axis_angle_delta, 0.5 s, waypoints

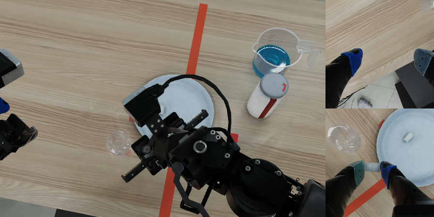R 229 42 94, 35 40 -85, 76 -65 0, 19. L 207 257 152, 25 -26 -93, -52 -85 9, 66. Camera 57 -6 656, 38 6 -92, 15 -99 0

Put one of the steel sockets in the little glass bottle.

right position: -2.1 2.6 1.0; rotation: 0.02 0.05 1.00 6.0; gripper: 0.0
left position: 0.0 0.3 0.1; rotation: -0.13 0.99 -0.06 0.2; gripper: 6.5
